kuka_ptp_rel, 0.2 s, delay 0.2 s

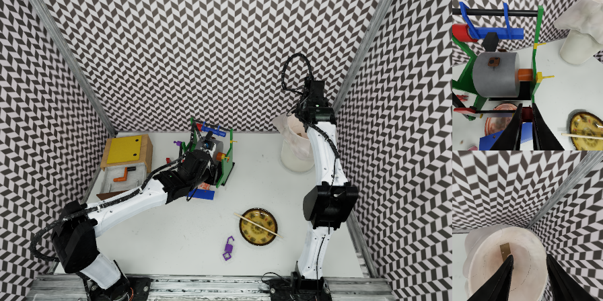R joints -2 116 128 -44 23 -16, 556 -392 337, 75 -43 -50, -22 -88 43, 50. L joints -46 95 74 -15 -18 -14, 378 -1 205, 75 -33 -58, -39 -92 2, 15. Camera -103 -68 887, 63 2 -78, 1 -100 -1

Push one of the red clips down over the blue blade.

R: GRIP(51.3)
L: PTP_REL {A1 -0.04, A2 0.09, A3 0.10, A4 -0.11, A5 -0.02, A6 0.00}
L: GRIP(0.0)
